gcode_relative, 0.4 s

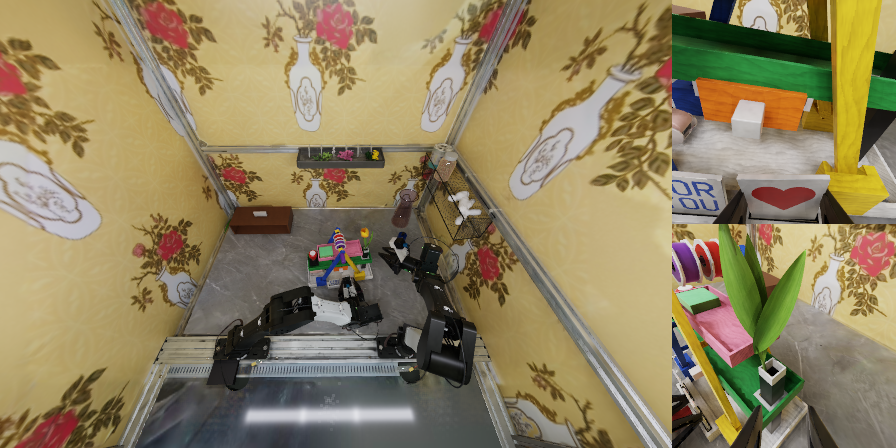R 307 -245 196, 62 74 -24, 77 -63 5, 30. L 243 -103 59, 97 11 -23, 15 -97 17, 47. Camera -134 -53 893, 65 0 -76, 0 -100 -1

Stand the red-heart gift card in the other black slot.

T1 G91 G1 X0.0 Y0.0 Z0.0 A0.0 B0.0 C0.0 S30.1
T2 G91 G1 X1.5 Y-7.5 Z-4.2 A4.2 B0.6 C0.1 S2.2
